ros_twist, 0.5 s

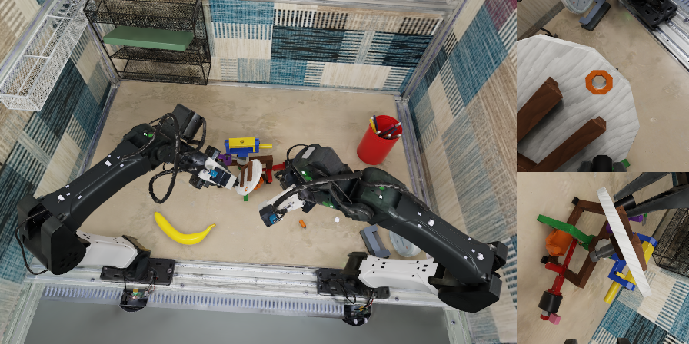R 162 -76 306, 50 52 -69, 45 53 72, 22. L 182 44 246, -10 -79 -61, -81 42 -41, 12. Camera -184 -28 946, 49 1 -87, 6 -100 2

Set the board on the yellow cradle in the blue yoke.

right_twist: {linear: {x: -0.014, y: 0.035, z: 0.016}, angular: {x: -0.19, y: -0.11, z: 0.35}}
right_gripper: {position: 0.022}
left_twist: {linear: {x: -0.001, y: 0.000, z: 0.000}, angular: {x: 0.00, y: 0.00, z: 0.00}}
left_gripper: {position: 0.000}
